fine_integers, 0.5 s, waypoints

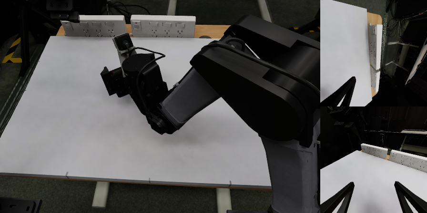R 372 52 99, 84 48 -23, 50 -87 1, 91. L 521 199 172, 55 -1 -84, 84 -1 55, 80. Camera -76 -89 552, 57 6 -82, 6 -100 -4
37203,5238,9888,-21636,-5928,-17226,9128,52131,19862,17231,19047,18805,5592,7974

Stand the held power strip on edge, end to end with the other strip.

37203,5238,9887,-21629,-5923,-17232,9200,51426,20275,18353,18901,18950,5729,8015
